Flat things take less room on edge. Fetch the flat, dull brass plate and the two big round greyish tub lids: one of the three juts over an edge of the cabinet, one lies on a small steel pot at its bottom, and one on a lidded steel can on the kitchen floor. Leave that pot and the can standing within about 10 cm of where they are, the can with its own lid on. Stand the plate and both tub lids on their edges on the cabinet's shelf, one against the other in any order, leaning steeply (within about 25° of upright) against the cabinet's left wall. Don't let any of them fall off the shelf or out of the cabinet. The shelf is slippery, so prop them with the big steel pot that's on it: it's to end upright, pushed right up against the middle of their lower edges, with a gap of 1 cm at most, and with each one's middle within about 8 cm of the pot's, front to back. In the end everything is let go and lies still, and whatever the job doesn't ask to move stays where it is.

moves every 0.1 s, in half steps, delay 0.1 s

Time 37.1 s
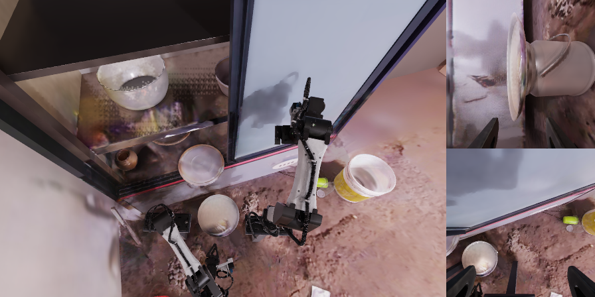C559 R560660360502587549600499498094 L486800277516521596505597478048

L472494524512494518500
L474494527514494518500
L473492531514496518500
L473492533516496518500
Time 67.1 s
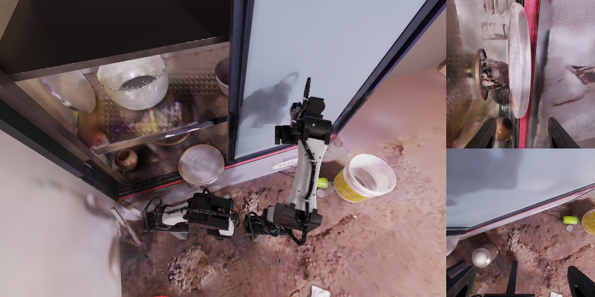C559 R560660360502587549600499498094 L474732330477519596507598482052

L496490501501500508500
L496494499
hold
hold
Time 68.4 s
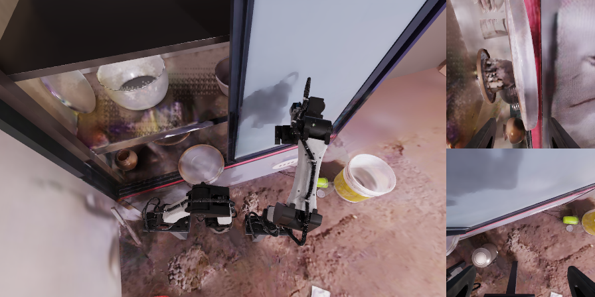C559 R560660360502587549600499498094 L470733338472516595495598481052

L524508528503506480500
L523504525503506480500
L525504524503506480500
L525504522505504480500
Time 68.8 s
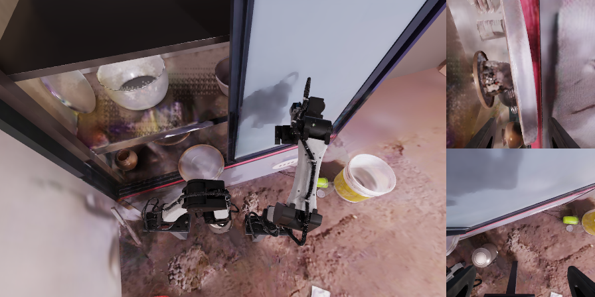C559 R560660360502587549600499498094 L469734342473517595494598480052

L529502520505504479500
L530500518505504479500
L526496518507504479500
L528494514507504479493
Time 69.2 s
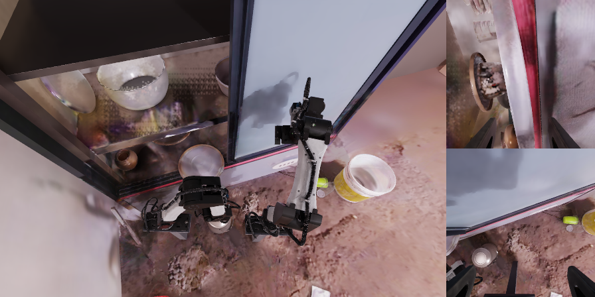C559 R560660360502587549600499498094 L468736344474519595494598479052

L529494510507502479493
L529492508507502477500
L527490508507502477500
L527490508507502477500
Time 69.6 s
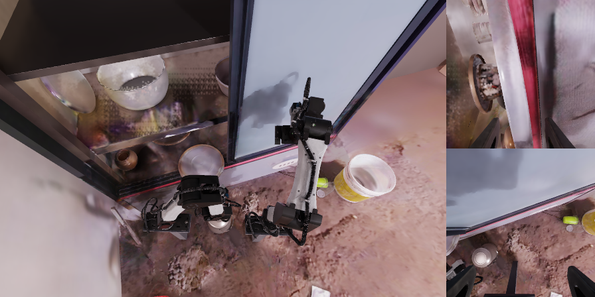C559 R560660360502587549600499498094 L469736345474519595493597479046

L525490508509502477500
L521492505507500481492
L514496504506500487492
L512498504503500490500
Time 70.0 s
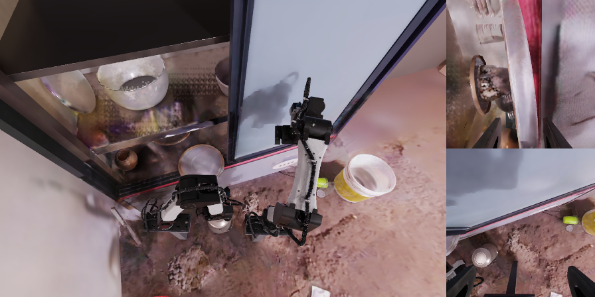C559 R560660360502587549600499498094 L471735345476518595498598481040

L510498501503500490500
L508498501501500492500
L506500501
L504500501500500498461
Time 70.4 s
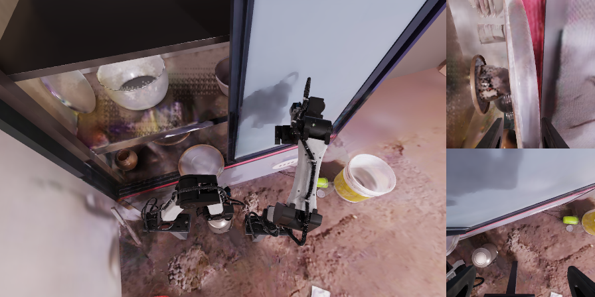C559 R560660360502587549600499498094 L471735346476518596502598482039

L502500500500500500461
L500500500500500502485
L500500500500500502488
L500502500500500502488
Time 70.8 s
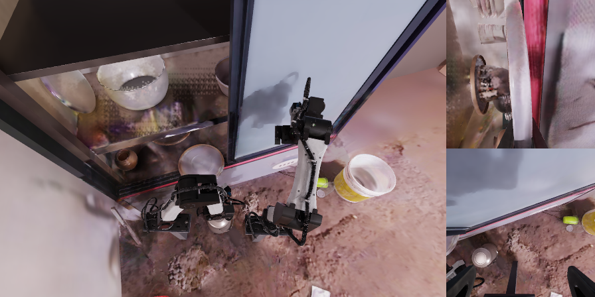C559 R560660360502587549600499498094 L472735346477518596503598482012

L500502500500500502488
L496492497
L495482495
L493470495
L493462493501500504490
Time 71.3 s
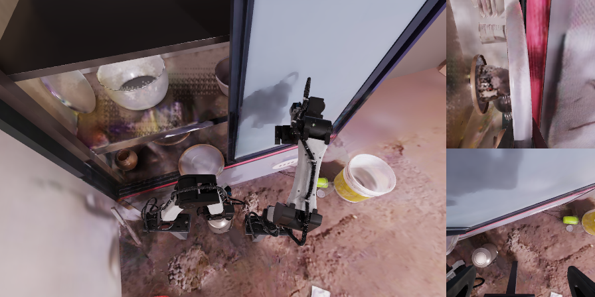C559 R560660360502587549600499498094 L472734346477518596504598483012

L491460493
L489460492503500508490
L487458492503502508490
L489456490503502508490
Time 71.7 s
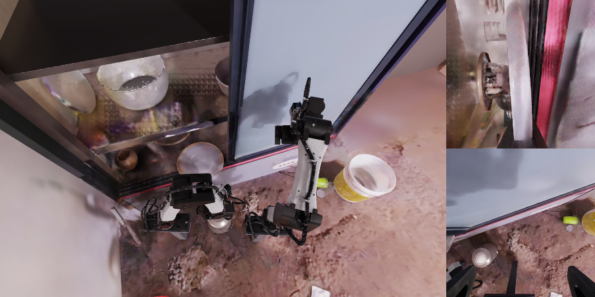C559 R560660360502587549600499498094 L471729346475517595506599484012

L491454491503502508490
L491454491503504510490
L493466491503504510490
L493476493503504510490
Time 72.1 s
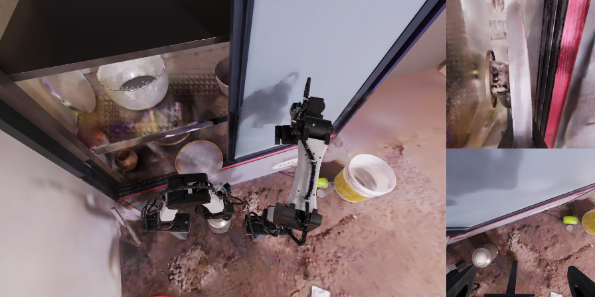C559 R560660360502587549600499498094 L471724345475516595507599485012

L495484495501504510490
L497488495501504510490
L499490496501504508490
L499490496501504510490
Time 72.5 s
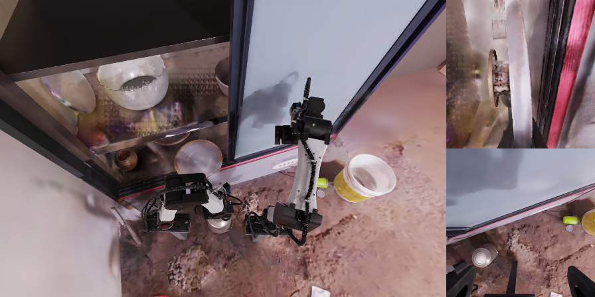C559 R560660360502587549600499498094 L470722345475516595506599485012

L498492498501504508490
L500494498
hold
hold
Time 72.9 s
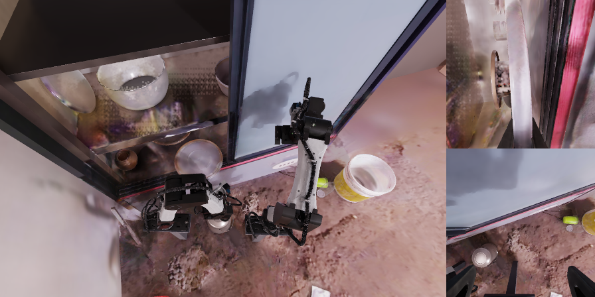C559 R560660360502587549600499498094 L470721344476515596503599486012

hold
hold
hold
L492492497496498497490
L485482494493496493490
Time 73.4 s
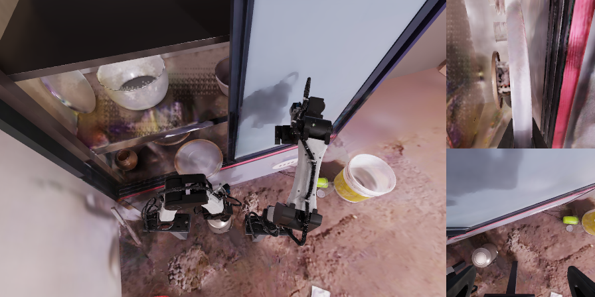C559 R560660360502587549600499498094 L470721344476514596502599486012

L473472490486494488490
L462470486479492489490
L454472483471490488490
L454474483465492489490
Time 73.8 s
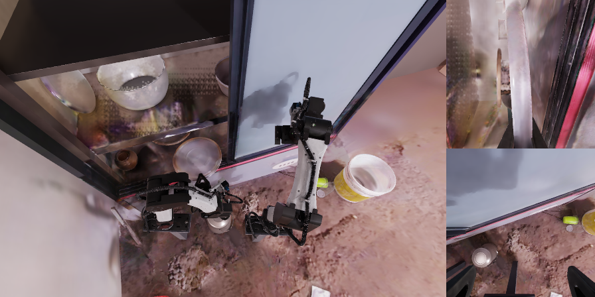C559 R560660360502587549600499498094 L469713343477519596514598484012

L450474483463494489490
L450476483461496488490
L450478483459498490490
L450478483459500490490
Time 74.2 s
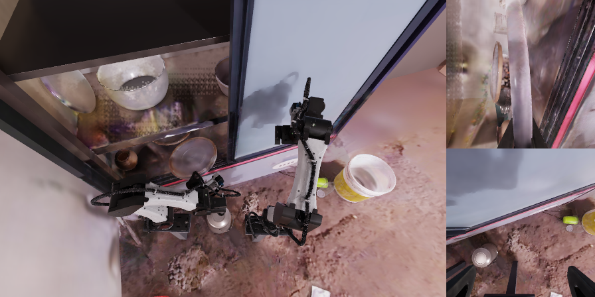C559 R560660360502587549600499498094 L463704341481533592529592473012

L450472483458502484490
L456464480459506478490
L455452475460510470490
L456448469460514468490
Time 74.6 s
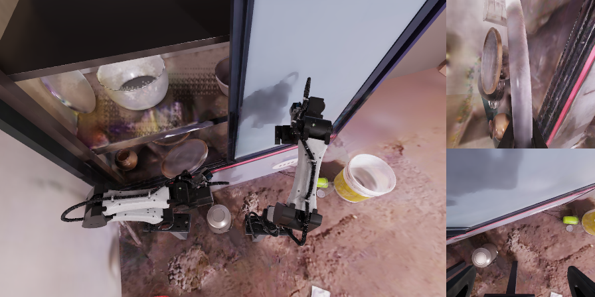C559 R560660360502587549600499498094 L452695339487551585543580459012

L451444459463518464490
L453442449465522463490
L458436429474524458490
L467432417478528454490
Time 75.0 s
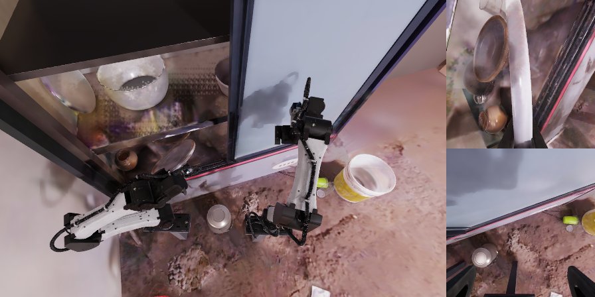C559 R560660360502587549600499498094 L440684334498560580557566451012

L482428402489528452490
L482426396495516451490
L515414393508520455490
L550398402520534456490
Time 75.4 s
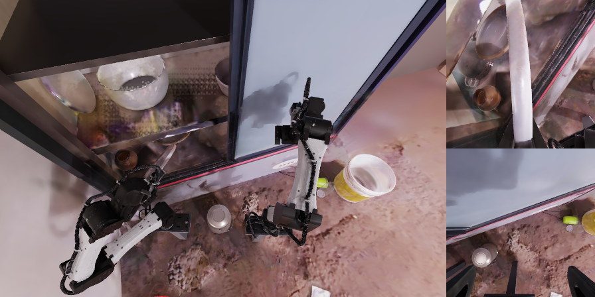C559 R560660360502587549600499498094 L427672317509561579573550453012

L560386420530522458490
L558374432540510459490
L561368454544504464490
L559360470549500469490
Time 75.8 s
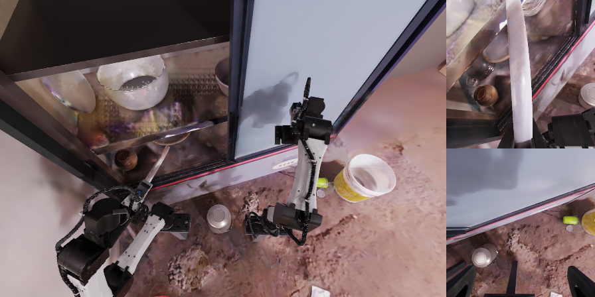C559 R560660360502587549600499498094 L428658303512549587583543464012

L555358498548494475490
L549356523546488478490
L538352558543484482490
L535372566538494485490
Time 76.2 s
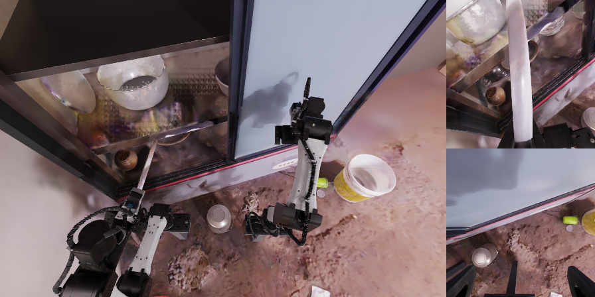C559 R560660360502587549600499498094 L431648298501537593590541483012

L525364578542492486490
L511358592546486486490
L511370580544490488490
L501364595544486488490
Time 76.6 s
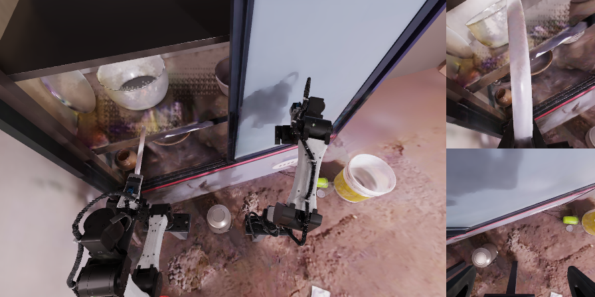C559 R560660360502587549600499498094 L430639305487532594593538500012

L492372600544488490490
L498384585541496494490
L491388590541496496490
L485394593539494495490
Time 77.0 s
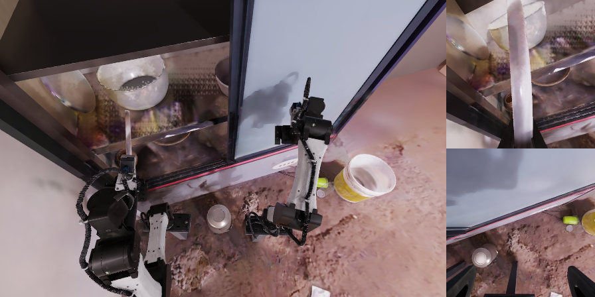C559 R560660360502587549600499498094 L426631314474527593593533516012

L488404585537498495490
L478410596535498495490
L472412599535500497490
L461410606535496495490
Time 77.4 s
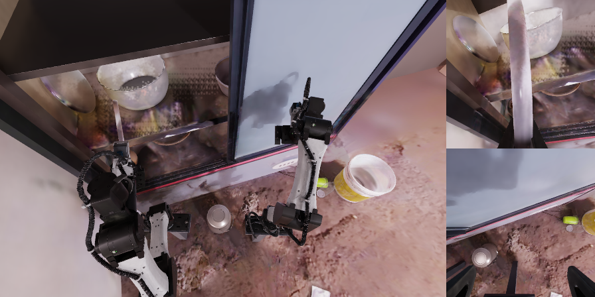C559 R560660360502587549600499498094 L422628321466525591592529526012

L467414592535496499490
L457420589535494497490
L447422585537492497490
L442426595535494497490
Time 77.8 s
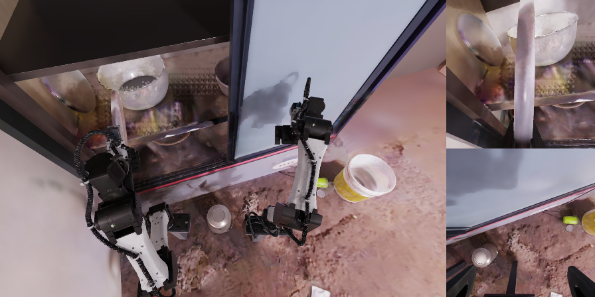C559 R560660360502587549600499498094 L415626330459525588590524536011

L461428589532508501490
L472430597534520503490
L464434594534516501490
L450436598534512501490
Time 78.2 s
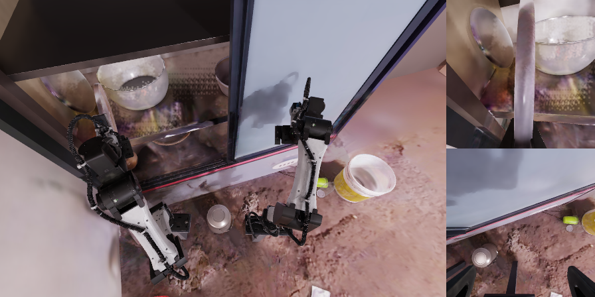C559 R560660360502587549600499498094 L406625339452525584588518545011

L460434585534512503490
L457438587534514503490
L455440587534514503490
L446440595534514501490
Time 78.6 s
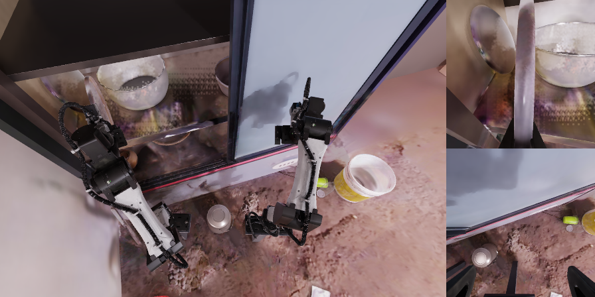C559 R560660360502587549600499498094 L398625348451525584587512548011

L458440585534516503490
L460442585534518503490
L460446585536520503490
L452452594534520501490
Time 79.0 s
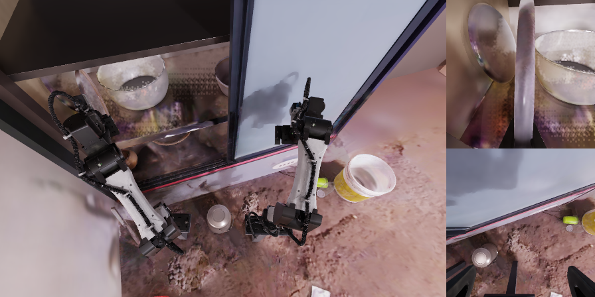C559 R560660360502587549600499498094 L389625357451524584587505549011

L462450579534520503490
L462450581534522503490
L462454585532522501490
L456456593534524501490
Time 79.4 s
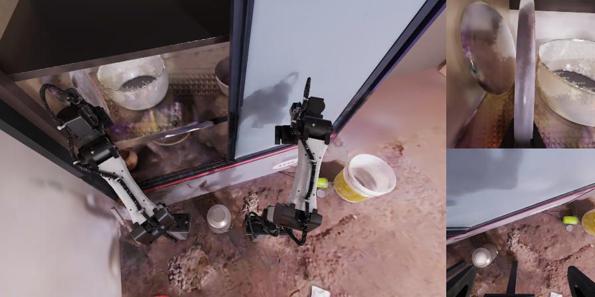C559 R560660360502587549600499498094 L382626367453522586587497548011

L467454578532522503490
L472458569530522504490
L479460562528522504490
L479462562525522506490
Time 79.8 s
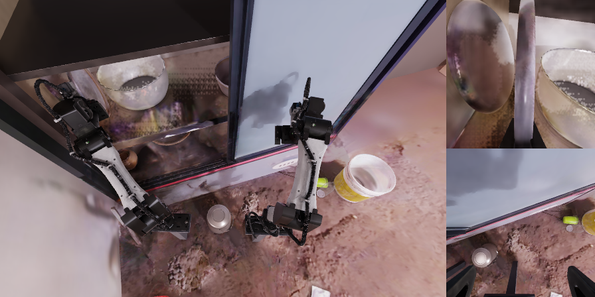C559 R560660360502587549600499498094 L375627376456518588588489546011

L482462558525522506490
L487462549523522507490
L492464543521520507490
L496466540519520509490
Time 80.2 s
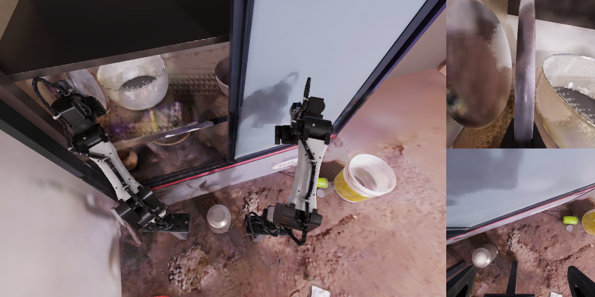C559 R560660360502587549600499498094 L372628381458515590589486544011

L496468540519518509490
L498470540519518509490
L498472540519518509490
L499474538517518508490
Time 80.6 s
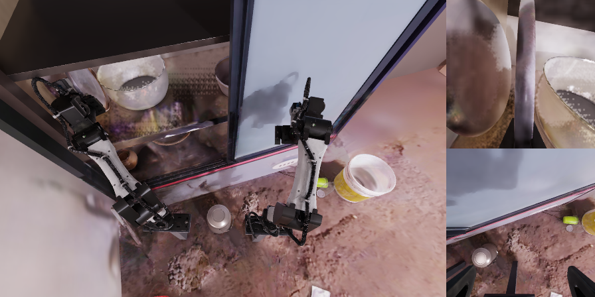C559 R560660360502587549600499498094 L370628383459514590589484543011

L499474534517518510490
L502474531517518510490
L502472529515518510490
L504472529515518510490
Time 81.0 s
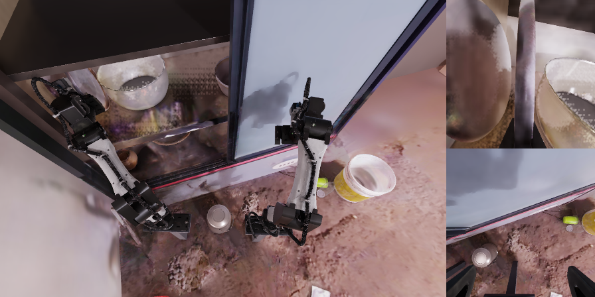C559 R560660360502587549600499498094 L369628384459513590589483543011

L504472529515518510490
L506472527515518510490
L507472523515516510490
L510470516513514510490
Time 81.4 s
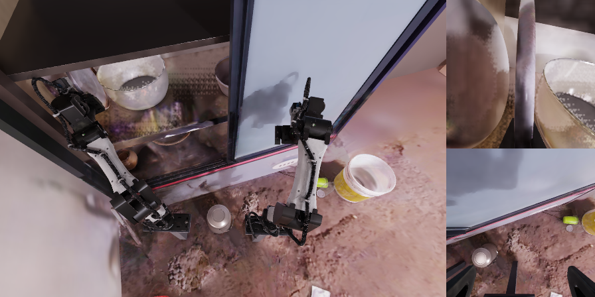C559 R560660360502587549600499498094 L369628386461512591590483540011

L511470510513512508490
L508470503511508508490
L504470499511502508490
L499474496507500507490
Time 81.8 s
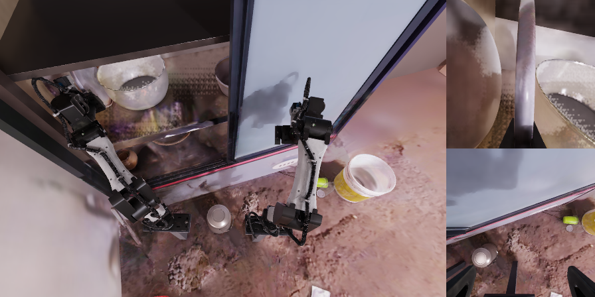C559 R560660360502587549600499498094 L370627388467510594592483534011

L499482496505498505490
L499490496
L498492498
L500496498
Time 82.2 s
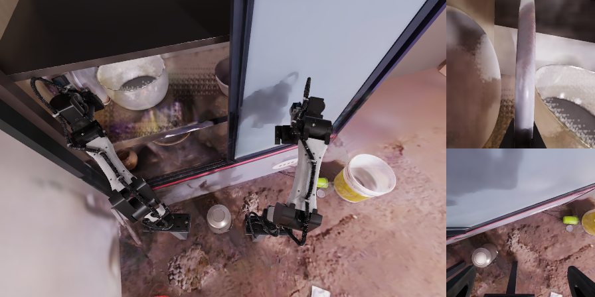C559 R560660360502587549600499498094 L370625388467506594593484533011

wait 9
L494512499500496502490
L488528500498492502490
L480540501498488502490
L473548502497486504490
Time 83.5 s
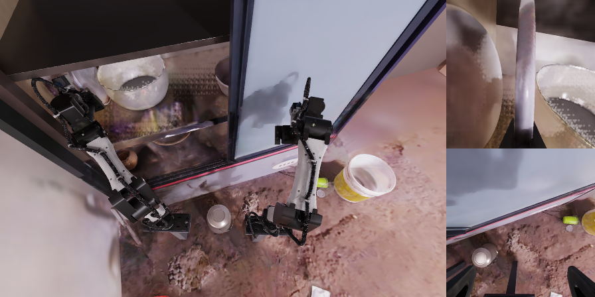C559 R560660360502587549600499498094 L369627388466507594592484535011

L470534500499484506490
L468528499497484506490
L466526497493482505490
L464526495491482505490
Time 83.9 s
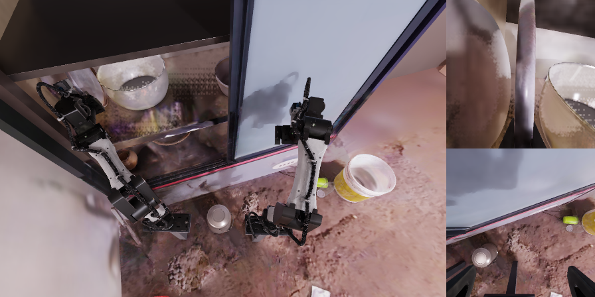C559 R560660360502587549600499498094 L365630388458505591590485542011

L462526497491482505490
L460526496491482505490
L462526499492482503490
L460526500490482503490
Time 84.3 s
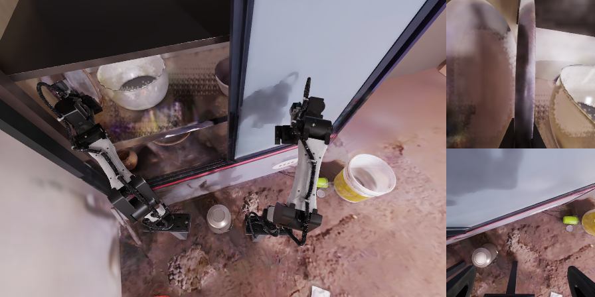C559 R560660360502587549600499498094 L362630386453505588587487548011

L467526505490486503490
L471526506492488503490
L473524506492490503533
L475526505490492501533
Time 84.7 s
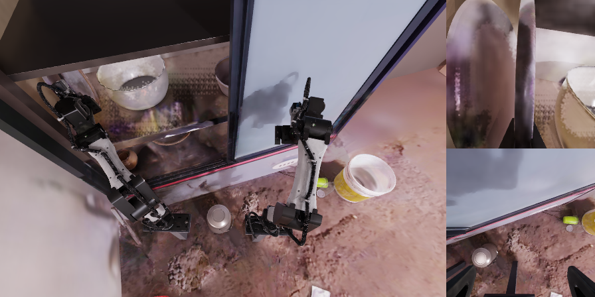C559 R560660360502587549600499498094 L361630386449505586585487551014

L479524507490494501524
L485524508492496501500
L489518507494498501500
L495510503
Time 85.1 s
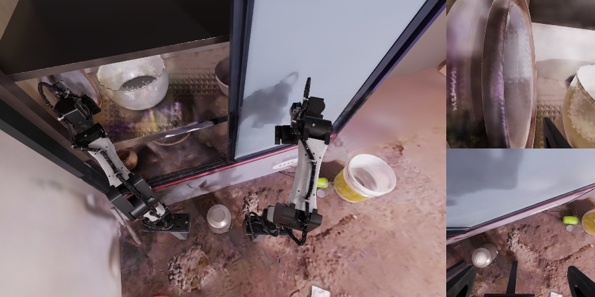C559 R560660360502587549600499498094 L358632386447507584584489554042

L498504502
L498504502
L508502489
L516500476
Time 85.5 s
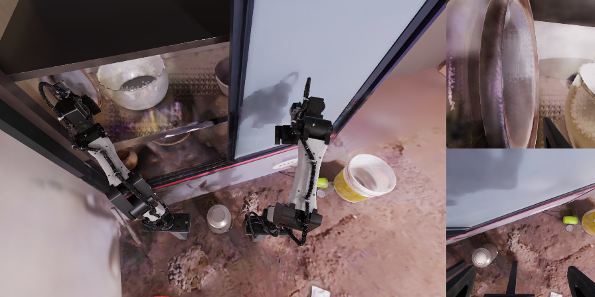C559 R560660360502587549600499498094 L358633387447508584584491554042

L526498461500494498500
L534498448500490498500
L545498442498482498500
L552502447498476498500
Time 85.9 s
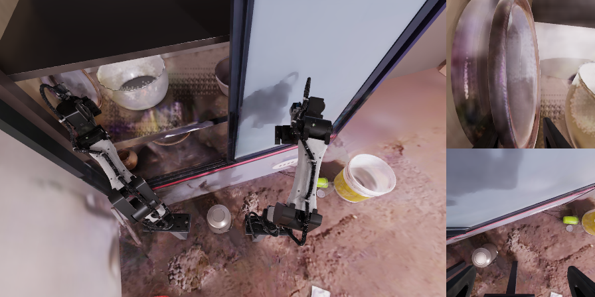C559 R560660360502587549600499498094 L360632383443507582582491557042

L564502449497476495500
L566504447497478493500
L552504447497480493500
L545496442495484491500
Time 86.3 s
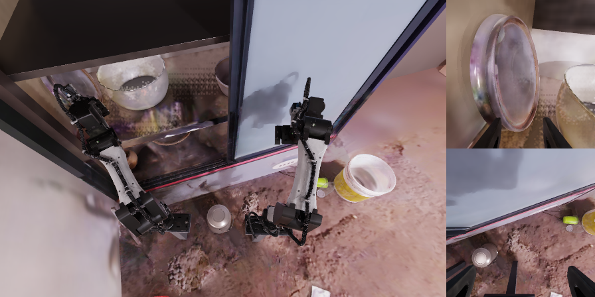C559 R560660360502587549600499498094 L369627377436504577577492564042

L542490443495490491500
L538486449493494491500
L539470455499498494500
L529472464
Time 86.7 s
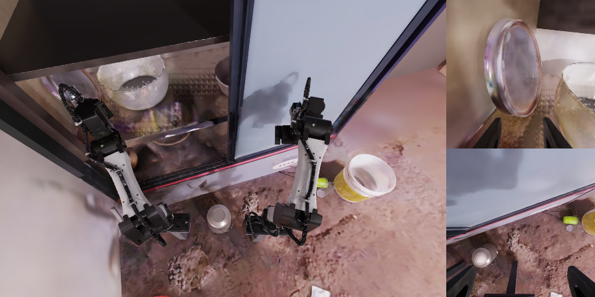C559 R560660360502587549600499498094 L375624370432507573573493568042

L522488475
L517500482501500494500
L514502486501500494500
L514498488
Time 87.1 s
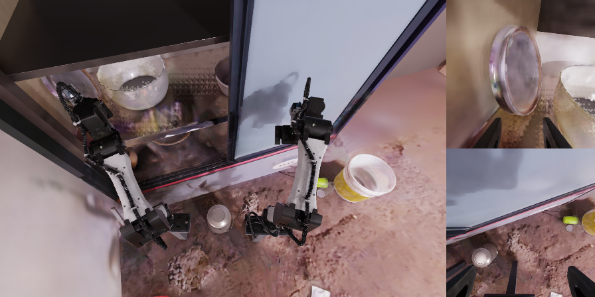C559 R560660360502587549600499498094 L376623369432507573572493569042

L514496488
L514494488
L510492489
L505494495
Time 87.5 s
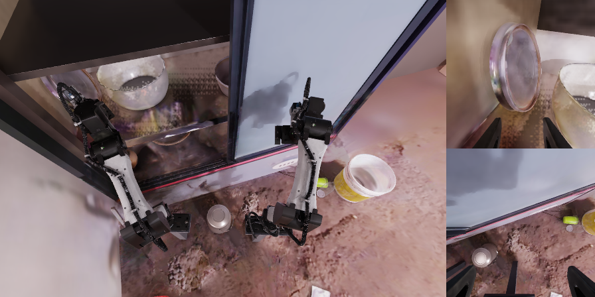C559 R560660360502587549600499498094 L378622367432508573572492568042

hold
L499502504
hold
hold
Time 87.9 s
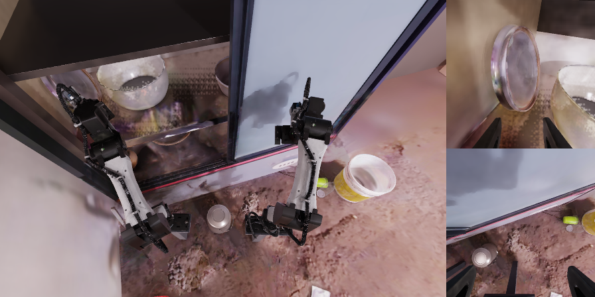C559 R560660360502587549600499498094 L378622367432508573572491568042

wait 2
L498502502
L498502502
L498504502
L498502502
L514512498493502505500
L531520492490504513500
L555536486483506522500
L566548473478506529500
L546532474482502526500
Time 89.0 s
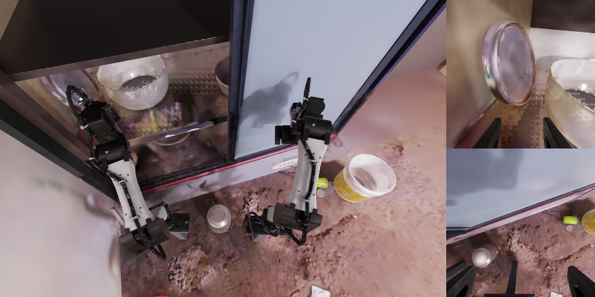C559 R560660360502587549600499498094 L384625367435509575576497565042

L540530473484502528500
L542538474481502532500
L548548479482504530500
L548546473481504534500
